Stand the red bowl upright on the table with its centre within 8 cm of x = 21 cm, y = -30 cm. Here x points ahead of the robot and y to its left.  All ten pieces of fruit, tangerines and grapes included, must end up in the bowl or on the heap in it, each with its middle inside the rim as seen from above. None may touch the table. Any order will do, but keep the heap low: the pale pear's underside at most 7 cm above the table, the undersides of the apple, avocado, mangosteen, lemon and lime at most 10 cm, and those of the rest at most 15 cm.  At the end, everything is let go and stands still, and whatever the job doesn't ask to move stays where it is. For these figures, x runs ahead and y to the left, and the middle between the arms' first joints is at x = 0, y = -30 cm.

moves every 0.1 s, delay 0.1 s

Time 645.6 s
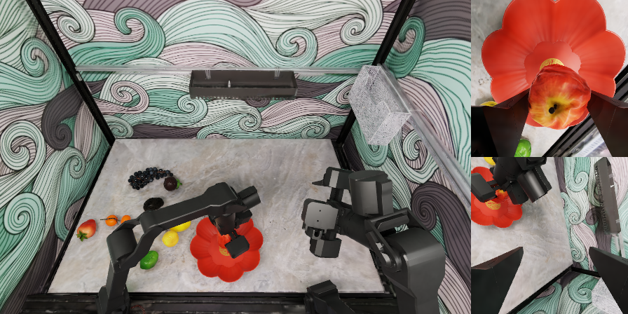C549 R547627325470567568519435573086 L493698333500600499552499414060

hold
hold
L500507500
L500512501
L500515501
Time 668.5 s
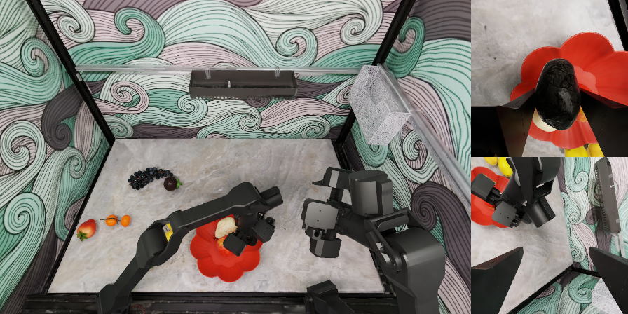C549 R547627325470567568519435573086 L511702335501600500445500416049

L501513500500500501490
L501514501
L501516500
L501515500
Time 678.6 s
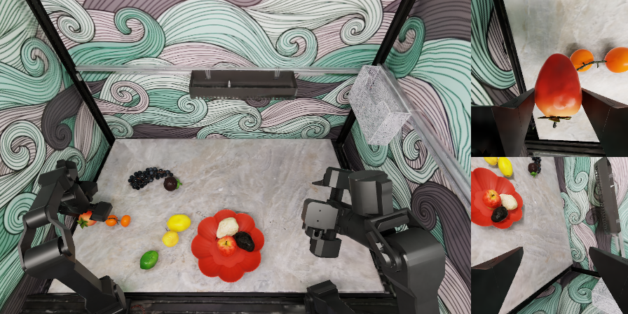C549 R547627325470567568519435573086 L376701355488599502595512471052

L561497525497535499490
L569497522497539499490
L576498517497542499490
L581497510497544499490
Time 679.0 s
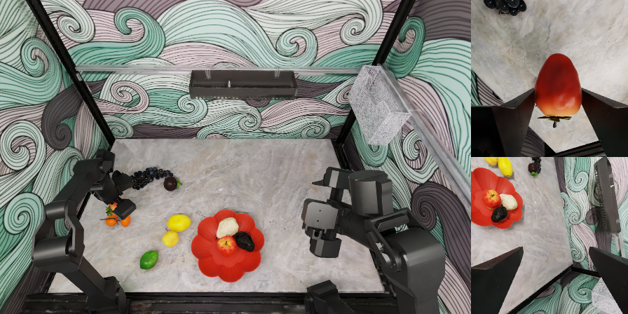C549 R547627325470567568519435573086 L400700363492600504571509430052

L585497501497546499490
L586496492497547499490
L584497484497546499490
L579496476497545500490
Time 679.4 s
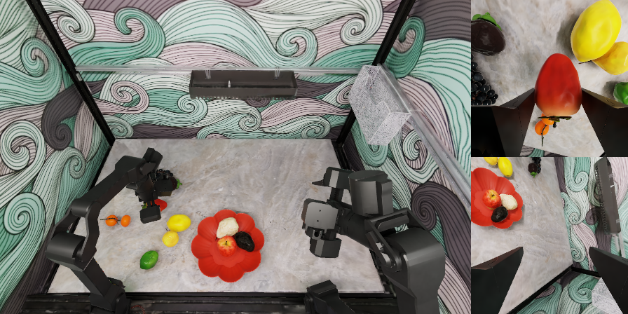C549 R547627325470567568519435573086 L438699359497600503507504400052

L574497469498543500490
L567497464498541500490
L559497461498538500490
L549497462498533500490
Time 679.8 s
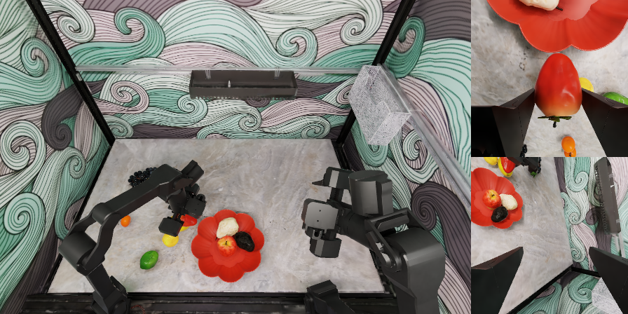C549 R547627325470567568519435573086 L461697347499600502458501409052

L540498464498529500490
L531498469499523500490
L521498476499517500490
L512499486500510500490
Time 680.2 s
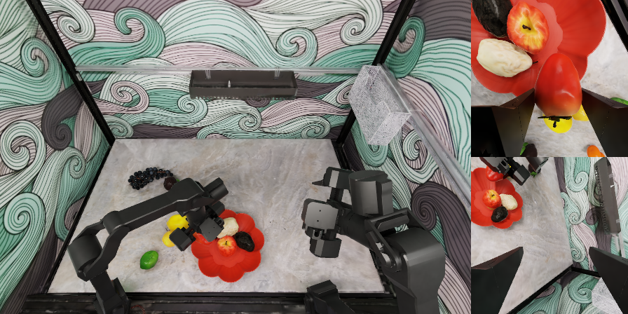C549 R547627325470567568519435573086 L475697334499600500430499428052

L504499495500504500490
hold
hold
hold
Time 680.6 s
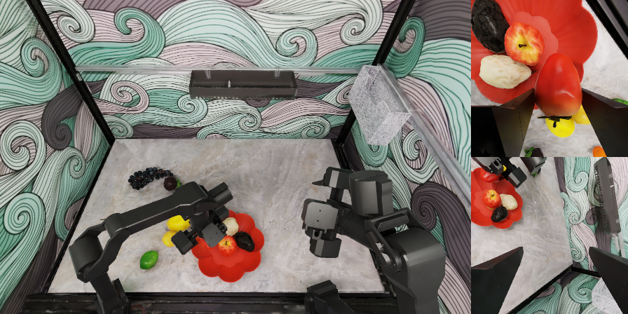C549 R547627325470567568519435573086 L476697333499600500428499431052

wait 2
L500507501
L501512500
L501515500
L501515501
L500514500
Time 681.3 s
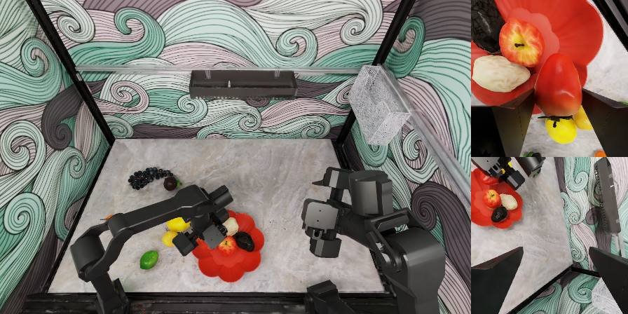C549 R547627325470567568519435573086 L476702333499600500428499431052

L500514500
L500515500
L500515501
L501514500
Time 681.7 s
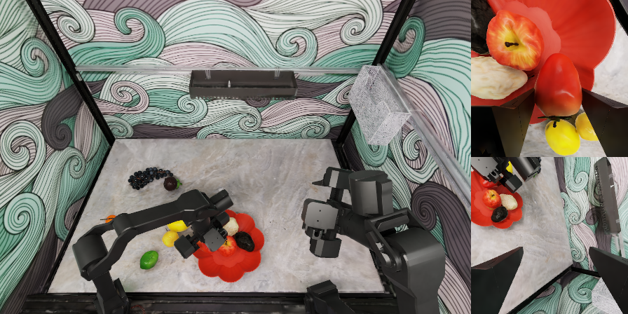C549 R547627325470567568519435573086 L476708333499600500428499431052

L501513500
L500509500
L500504500500500500519
L500500500500500500519
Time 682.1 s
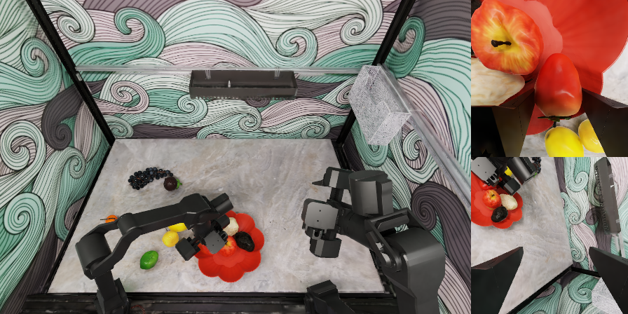C549 R547627325470567568519435573086 L476711333499600500428499431061

L500501500500500500518
hold
hold
hold
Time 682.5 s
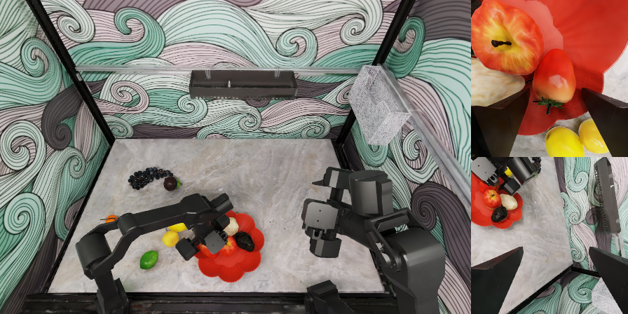C549 R547627325470567568519435573086 L476711333499600500428499431069

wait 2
L500493500
L499488499
L500485500
L500485500
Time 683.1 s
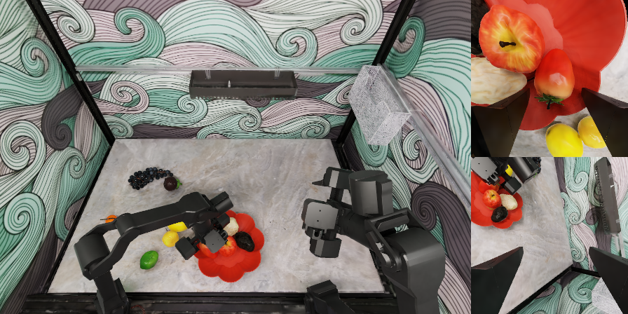C549 R547627325470567568519435573086 L476708333499600499428499431069

L500486500
L500486500500500500518
L500486500500500500518
L500490500500500500506
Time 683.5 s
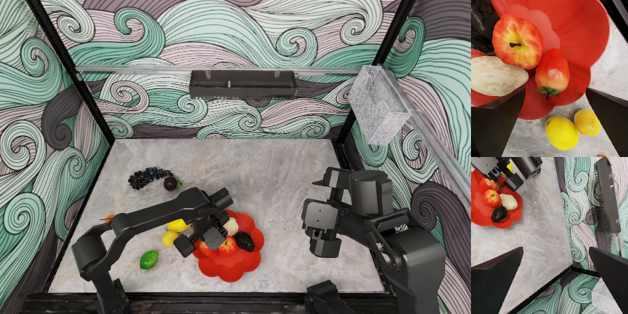C549 R547627325470567568519435573086 L476702333499600499428499431087

L500496500
hold
hold
hold
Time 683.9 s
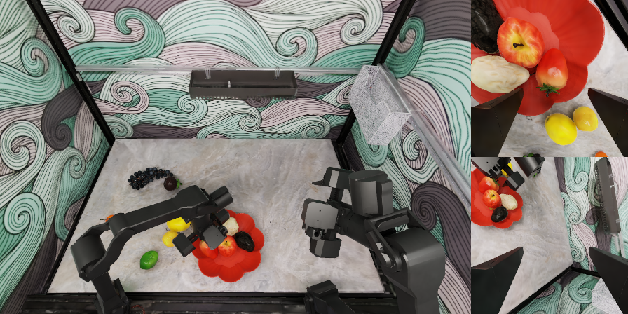C549 R547627325470567568519435573086 L476701333499600499428499431086

L500499504500498500500
L499498515500494500500
L497497529500488500500
L493495543500482499500
L488495554500478499500
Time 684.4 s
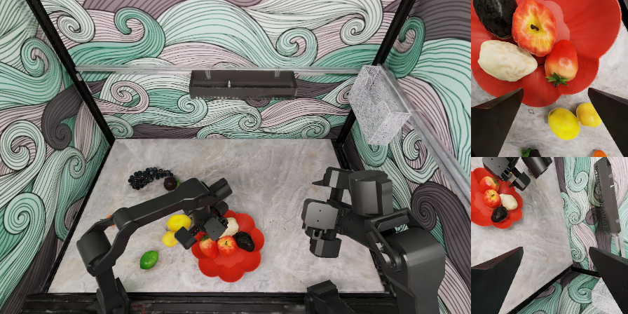C549 R547627325470567568519435573086 L475700343499600499438499421086

L479496562500474500500
L471498566500472500500
L462500568500470499500
L454501565500471499500
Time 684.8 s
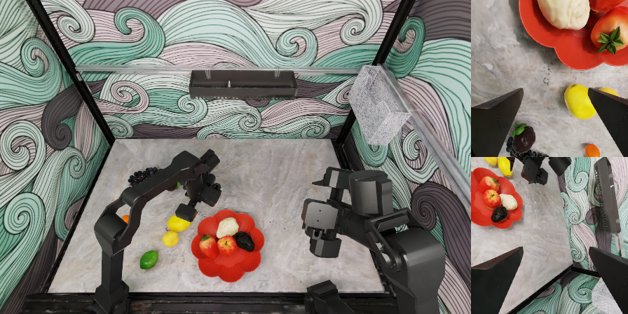C549 R547627325470567568519435573086 L464699369500600500472500404086

L448503560500471500500
L446505553500473500500
L447506543500476499500
L452506533500480499500
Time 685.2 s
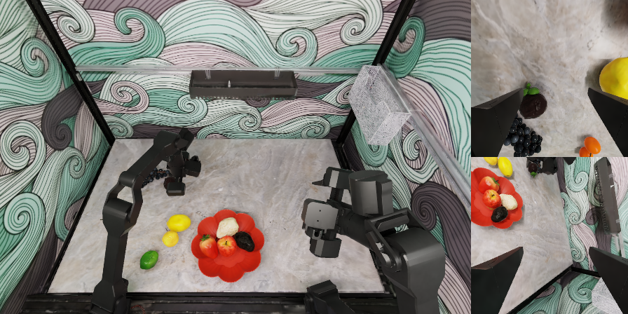C549 R547627325470567568519435573086 L443701391500600500510500401086

L463505523500485500500
L479503513499491500500
L492502505499496500500
hold
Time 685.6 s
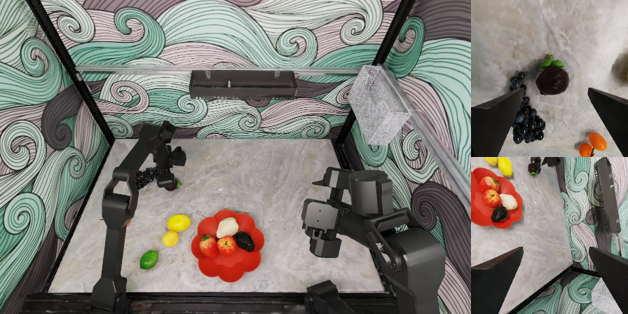C549 R547627325470567568519435573086 L433703397500600499525499403086

hold
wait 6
L500506500
L500512500
L501514501
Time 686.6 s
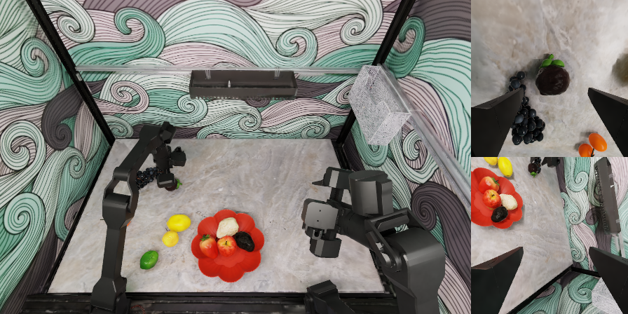C549 R547627325470567568519435573086 L433706397500600498525498403086

L500514501
L500511501
L501513501
L501512502
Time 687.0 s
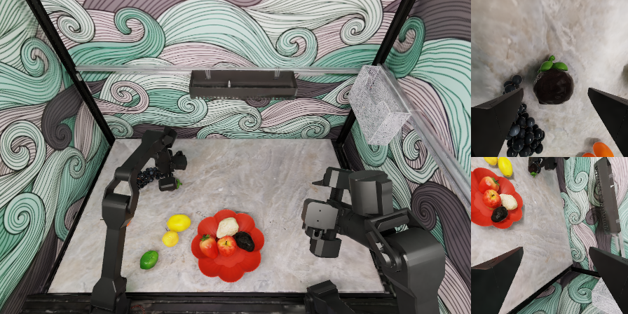C549 R547627325470567568519435573086 L433711397500600499525499403086

L501513501500499500500
L500512501
L501511501
L501509500
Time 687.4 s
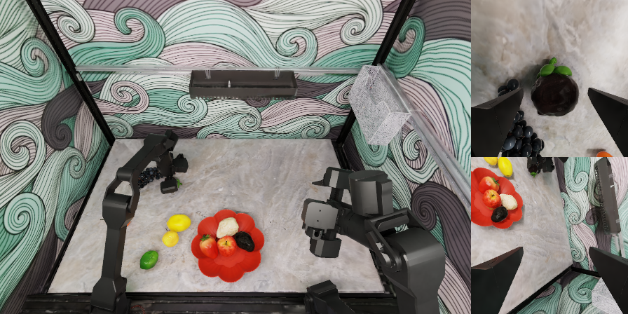C549 R547627325470567568519435573086 L433716398500600499526499403086

L500504500500500500460
L500501500500500500460
L500499500500500500460
L500500500500500500460
